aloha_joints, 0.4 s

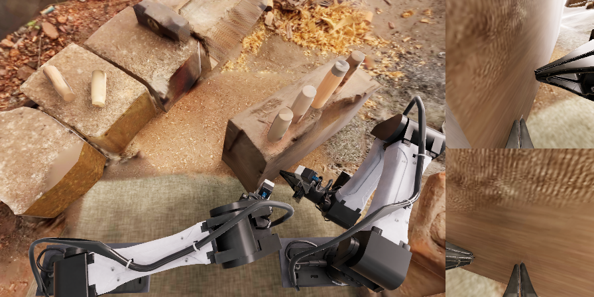R joints -32 180 39 81 -75 -62, 251 -215 45, 63 74 -22, 77 -64 6, 0. L joints -77 175 65 83 -42 -18, 212 -149 33, 81 -49 -32, -52 -85 -1, 0. Camera 53 -4 784, 37 -2 -93, -3 -100 1
[-1.338, 3.058, 1.141, 1.450, -0.741, -0.313, 0.00, -0.561, 3.147, 0.686, 1.411, -1.305, -1.082, 0.00]

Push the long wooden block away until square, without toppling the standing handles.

[-1.306, 3.042, 1.121, 1.469, -0.830, -0.317, 0.00, -0.501, 3.175, 0.706, 1.524, -1.297, -0.950, 0.00]
